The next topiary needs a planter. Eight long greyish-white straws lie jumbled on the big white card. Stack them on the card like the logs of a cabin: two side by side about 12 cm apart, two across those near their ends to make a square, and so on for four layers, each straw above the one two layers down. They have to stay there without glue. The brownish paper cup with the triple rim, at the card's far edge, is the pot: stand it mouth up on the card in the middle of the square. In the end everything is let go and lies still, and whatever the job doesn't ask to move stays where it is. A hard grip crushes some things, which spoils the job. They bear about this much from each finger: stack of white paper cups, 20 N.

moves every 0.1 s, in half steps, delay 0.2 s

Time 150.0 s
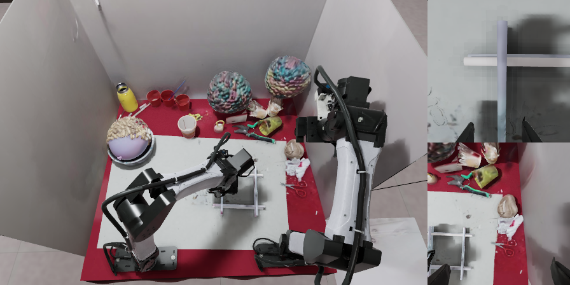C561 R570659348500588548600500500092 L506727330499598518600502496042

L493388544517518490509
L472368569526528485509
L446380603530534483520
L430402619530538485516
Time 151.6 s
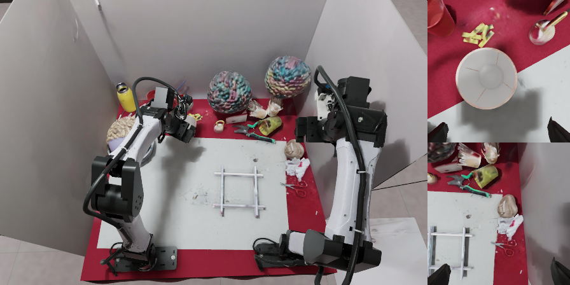C561 R570659348500588548600500500092 L471707381526588540584500446091

L499472528509508493500
L501470526509506493500
L502472522509504493500
L500474520507502493500
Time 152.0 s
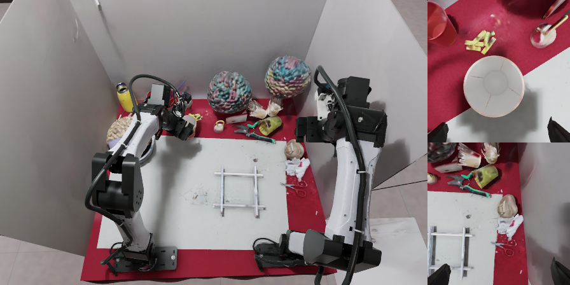C561 R570659348500588548600500500092 L470707384529587540581500442091

L500474518507502493500
L500474518507500493500
L502472516507500495500
L502472516507500495500
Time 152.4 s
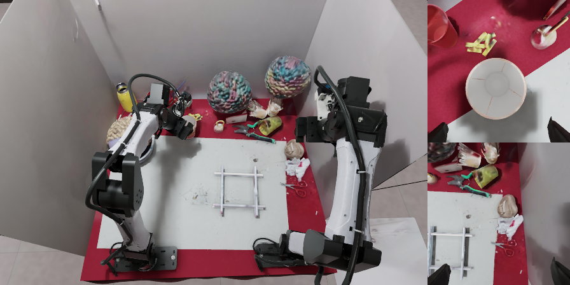C561 R570659348500588548600500500092 L469707384529587540581500441091

L502474516507500495500
L502474516507500495500
L502474516507500495500
L502474516507500495500
L502474516507500495500
L501478512505500494500
L499488506
L500494502
hold
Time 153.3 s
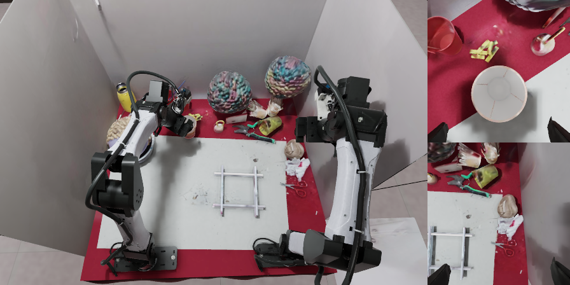C561 R570659348500588548600500500092 L470704386531585543581500441091

hold
L511504513
L521512527
L530534536
L536550540
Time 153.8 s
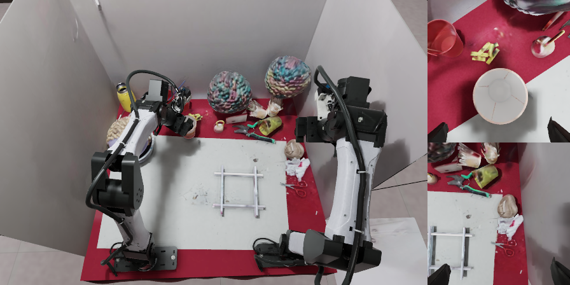C561 R570659348500588548600500500092 L470704388531585543581500441091

L529554525
L517550510
L506536501
L503540490
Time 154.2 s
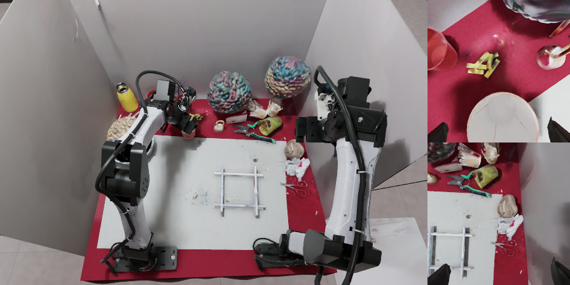C561 R570659348500588548600500500092 L474711394532584543580500440091

L502544482492498501500
L502544482492498501500
L502536482492498501500
L504530482494498501500
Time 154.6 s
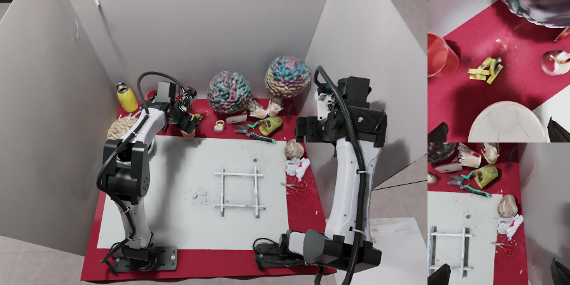C561 R570659348500588548600500500092 L474713396533583545580501440091

L502526484494498501500
L502526482494498501500
L504524484494498501500
L504524484492498501500
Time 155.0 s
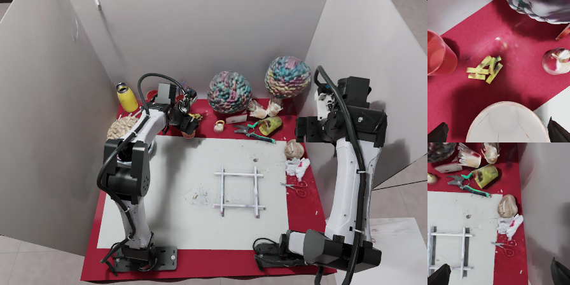C561 R570659348500588548600500500092 L474714396533583545580501440091

L502522484494498501500
L504522484494498501500
L504520484494498501500
L504522484494498501500
L504522484494498501500
L504522484494498501500
L504522484494498501500
L504520484494498501500
L503516488494498501500
L501510492
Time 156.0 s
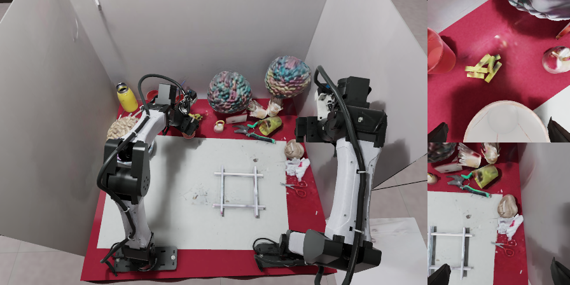C561 R570659348500588548600500500092 L474715395533583545580500441091

L499508494
L499508494
L499508494
L499508494
L499508494
L498508496
L498506498
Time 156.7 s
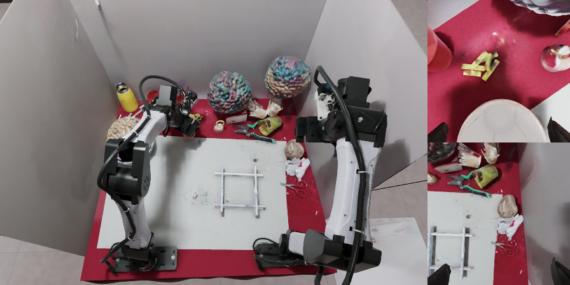C561 R570659348500588548600500500092 L475716394533584544581499441091

L500504498
L500504498
L500504498500500502495
L498504498500500500495
L498502498500500500495
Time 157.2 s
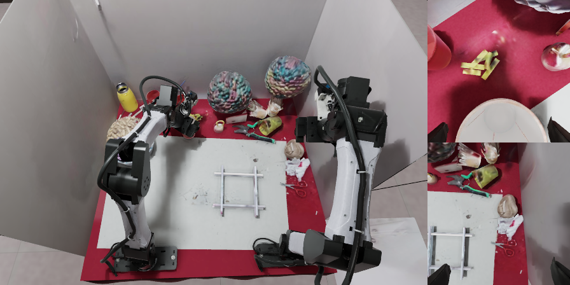C561 R570659348500588548600500500092 L475717394532584543581500441091

L500500500500500500495
L500496502500500500495
L500496502500500500495
L500496504
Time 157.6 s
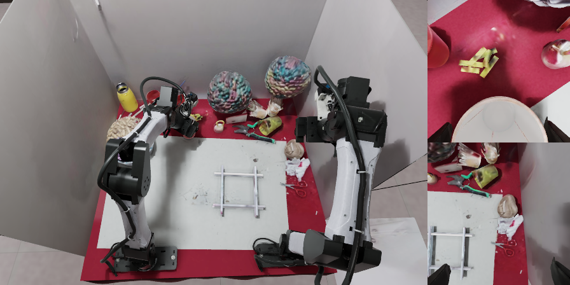C561 R570659348500588548600500500092 L475718393532585543581499441084

L500496504
L500496504
L500494504
L500496504
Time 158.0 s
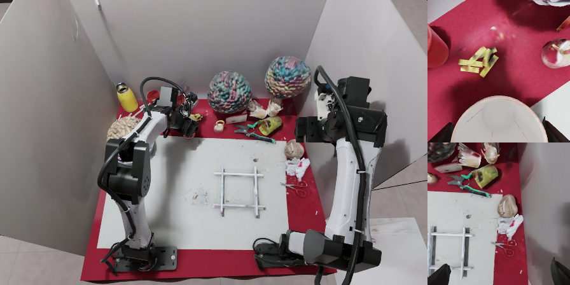C561 R570659348500588548600500500092 L474718393531585542581499441079

L500496504502500500495
L500494504502500500495
L500496504502500500495
L500496504502500500495
L500496504502500500495
L500496504
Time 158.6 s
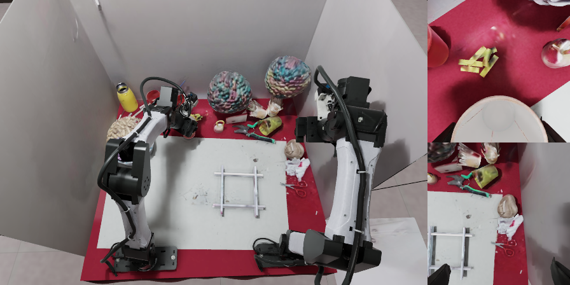C561 R570659348500588548600500500092 L474718393531585542581499441072

L500496504
L500496504
L500496504
L500490504
L502482504
L502466504502502500495
L502452504502502500495
L515424494504506498495
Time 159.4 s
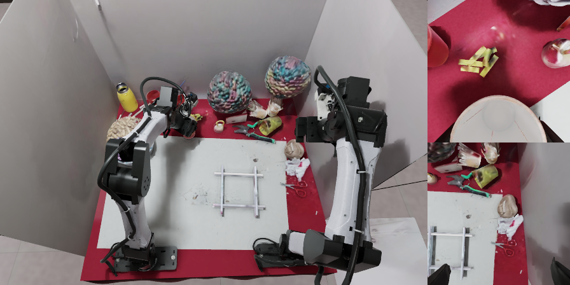C561 R570659348500588548600500500092 L474718393531585542581499441070

L528400483508508497509
L558394450512512497500
L581390426519516496500
L592414398515516496500
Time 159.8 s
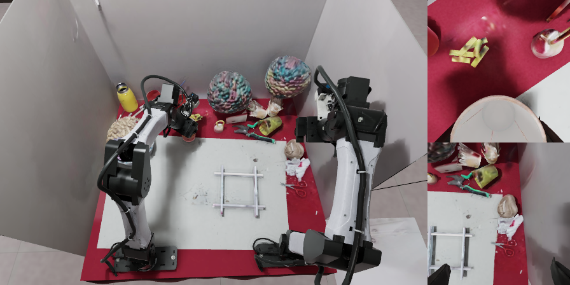C561 R570659348500588548600500500092 L476714388531588536580496440070

L589450383506514497500
L584476383502510498500
L581480384504510498500
L581476386506508497500
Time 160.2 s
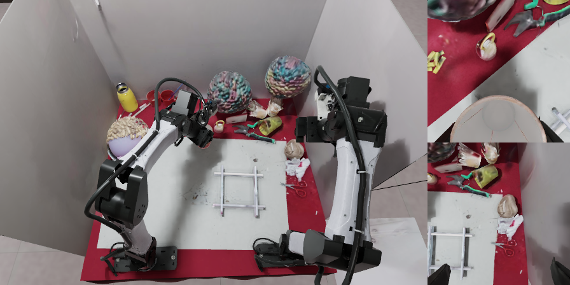C561 R570659348500588548600500500092 L491704374536586537573499431070

L581472388507508495500
L581474390505506494500
L579478390504504496500
L572496399504504496500
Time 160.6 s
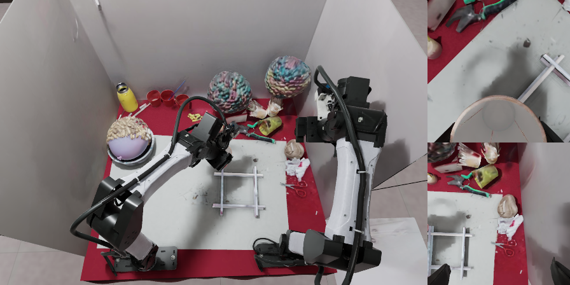C561 R570659348500588548600500500092 L509704350540586532564499423070

L564512411504502496500
L534530445
L511542475502494498500
L494540497502494498500
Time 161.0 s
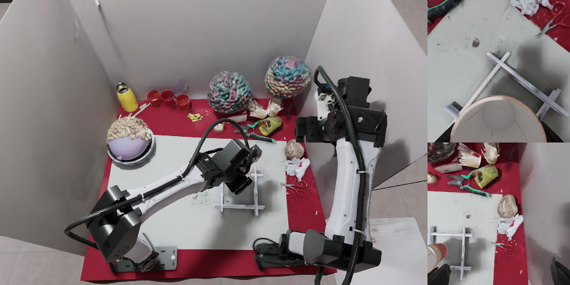C561 R570659348500588548600500500092 L523706332543585529557499418070

L490536503
L492528503
L494524501
L494516501
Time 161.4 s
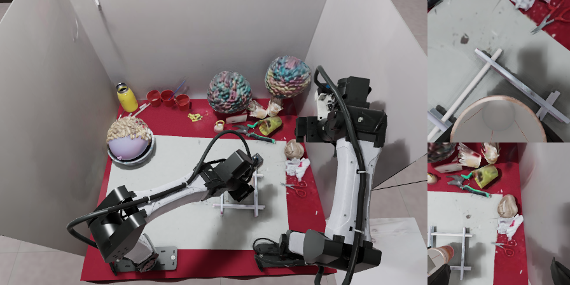C561 R570659348500588548600500500092 L525712330544584531558499418070

L494512503
L494508503
L496508504
L496506504
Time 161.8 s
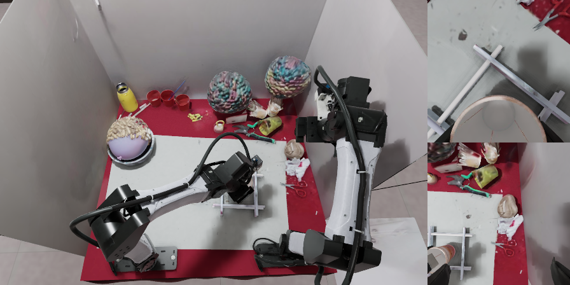C561 R570659348500588548600500500092 L524714330544585530558500418070

L494506503
L494504503
L496502504
L496502504
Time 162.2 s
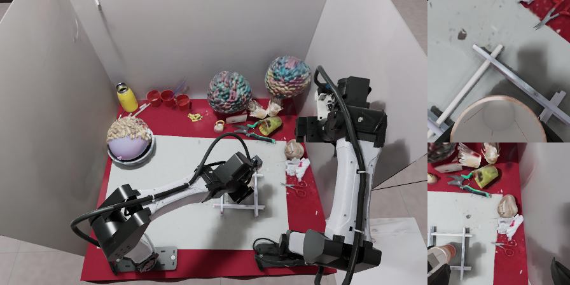C561 R570659348500588548600500500092 L524715330544585530558500418070

L496502504
L496502504
L496502504
L496502504
L496500502
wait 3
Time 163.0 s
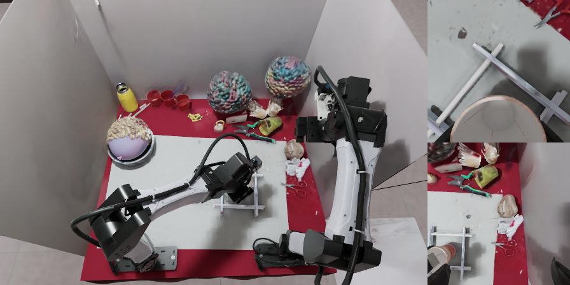C561 R570659348500588548600500500092 L524715330543585531558500418070

L496504500
L494508499
L494508499
L496506500
L498504502
L498504502
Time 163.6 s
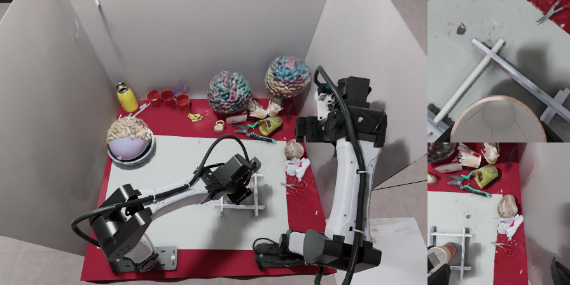C561 R570659348500588548600500500092 L523717329543585531558500419070

L500500502500498500522
L500500502500498500522
L500498502500498500511
hold
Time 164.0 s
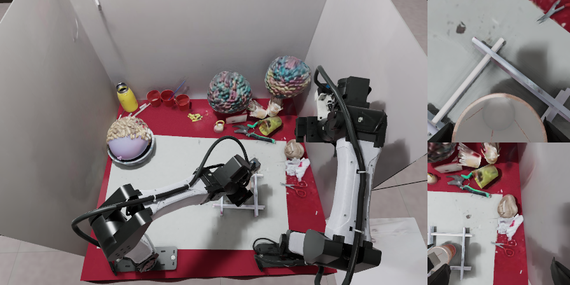C561 R570659348500588548600500500092 L523718329543585531558500419086

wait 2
L500494502
L500488502
L502478502
L504464502
L507436507505500494500
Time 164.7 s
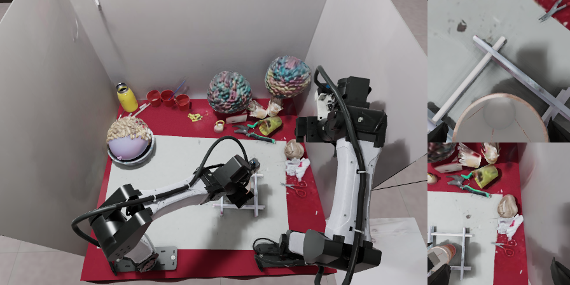C561 R570659348500588548600500500092 L522718329542586530559500419091

L513408511507500491500
L502384502507502489500
L489370493510502487500
L481384488510502487500
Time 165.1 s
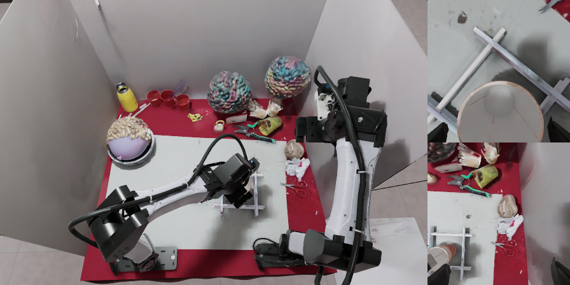C561 R570659348500588548600500500092 L520714328538588528559500419091

L481404488509502489500
L485430490507502491500
L487444492505500492500
L492448495505500492500
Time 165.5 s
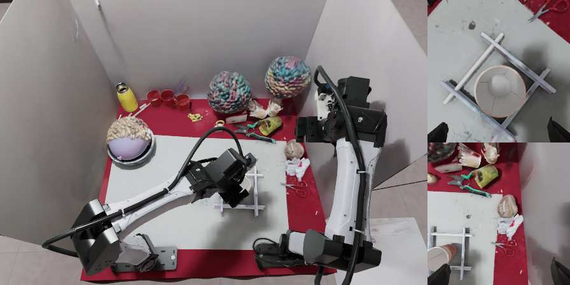C561 R570659348500588548600500500092 L516701324540587529559500419091

L496450498507502491500
L502456502507502491500
L504460504507502491500
L504466504505502492500
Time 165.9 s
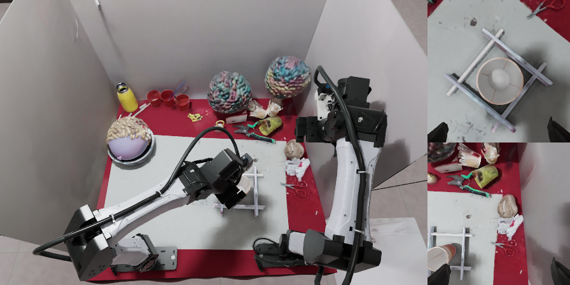C561 R570659348500588548600500500092 L514699323540587529559500419091

L506468505505502492500
L506468505505500492500
L506468505505500492500
L504468504505502492500
L504468504505502492500
L504468504505502492500
L506468505505502492500
L506468503505502492500
L506470503505502494500
L504474502505502494500
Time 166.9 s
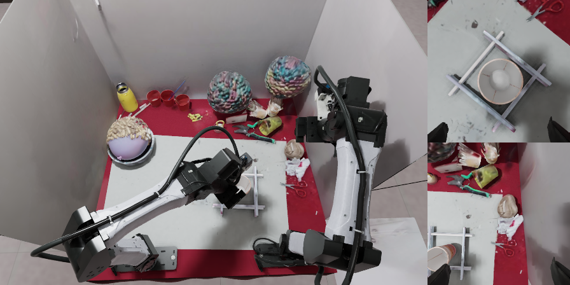C561 R570659348500588548600500500092 L514697323541586530559500419091

L506476503503502494500
L504478502503502494500
L506476503503502494500
L504478502505502494500
L506476503505502494500
L504478502
L506478503
L506478503
L506478503
L506478503
L506478503
L504480500
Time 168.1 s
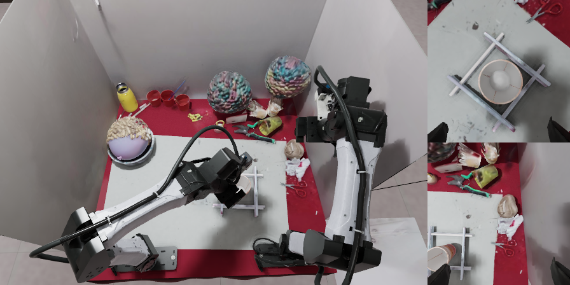C561 R570659348500588548600500500092 L514696323542586530559500419091

L502488500
L500496500
hold
hold
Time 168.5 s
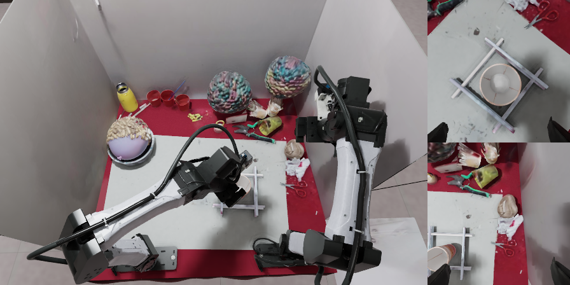C561 R570659348500588548600500500092 L514694323543584532559500419091

hold
hold
hold
hold
hold
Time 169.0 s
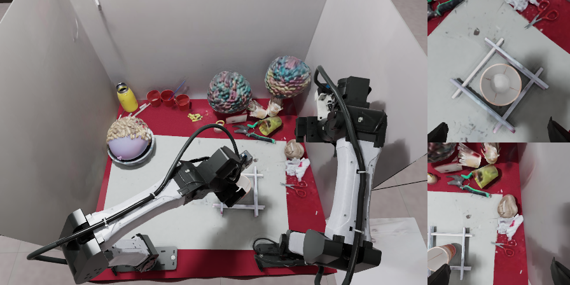C561 R570659348500588548600500500092 L514694323543584532559500419091

hold
hold
hold
hold
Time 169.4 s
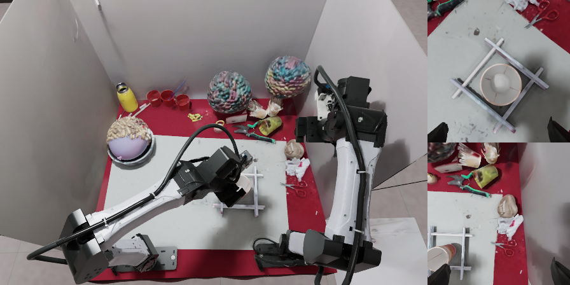C561 R570659348500588548600500500092 L514694323543584532559500419091

hold
hold
hold
hold
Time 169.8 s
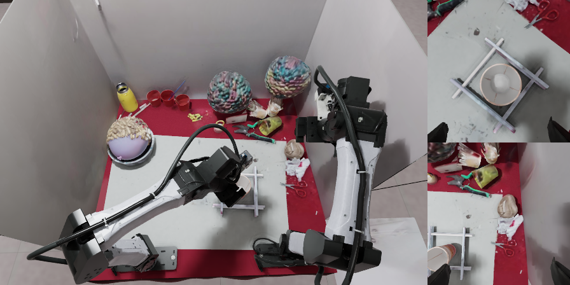C561 R570659348500588548600500500092 L514694323543584532559500419091

done
